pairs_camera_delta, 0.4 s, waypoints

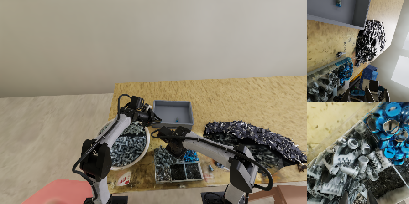R 124 298 780, 7 60 80, 82 42 -39, 21. L 33 114 815, 84 26 47, 50 -69 -52, 16. Camera 896, -2 -66 -75

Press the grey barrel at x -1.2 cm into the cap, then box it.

R: position x=+17 y=+7 z=+23 rotation rx=+5.8 ry=+7.7 rz=+0.7 grip=-1 | L: position x=-15 y=-26 z=-11 rotation rx=-33.1 ry=-21.1 rz=-9.8 grip=-4
